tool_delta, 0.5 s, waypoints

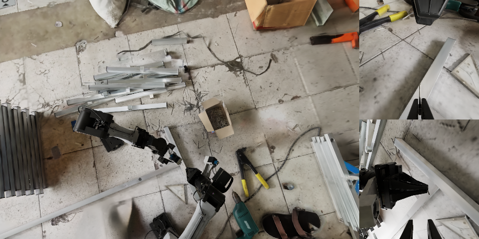R 48 1015 -37, -47 76 45, 62 65 -43, 19. L 0 1095 1, 72 46 -51, -57 -2 -82, 6. Camera 1169, 0 98 19, 100 0 0

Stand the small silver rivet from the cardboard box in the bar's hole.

R499508530499497503501 L519499497498508504494
